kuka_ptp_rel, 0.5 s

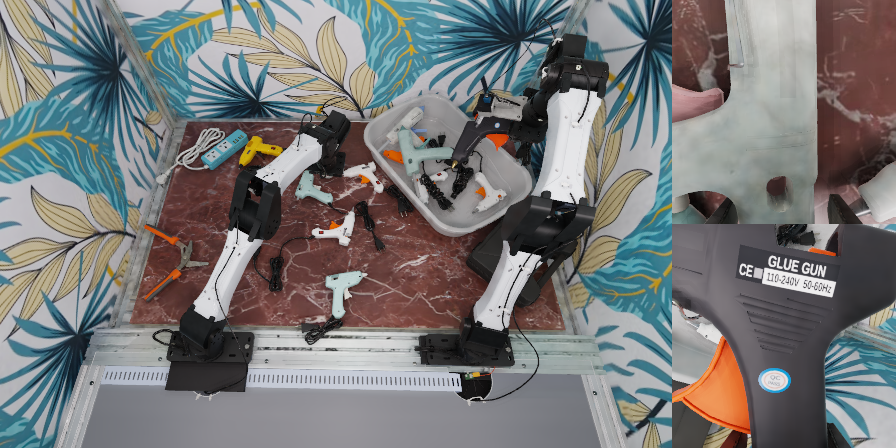R joints -14 117 140 -88 -2 -84, 436 -403 294, 41 -6 -91, 86 -31 41, 44. L joints -29 152 140 -58 -8 -20, 520 38 26, 35 -3 -94, -14 -99 -2, 50. Camera -167 -9 928, 49 2 -87, 2 -100 -2

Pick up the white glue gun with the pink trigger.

R: PTP_REL {A1 -2.02, A2 12.61, A3 -6.02, A4 -0.53, A5 -0.33, A6 -6.56}
R: GRIP(0.0)
L: PTP_REL {A1 -0.03, A2 0.02, A3 0.13, A4 -0.09, A5 0.00, A6 -0.02}
L: GRIP(49.6)
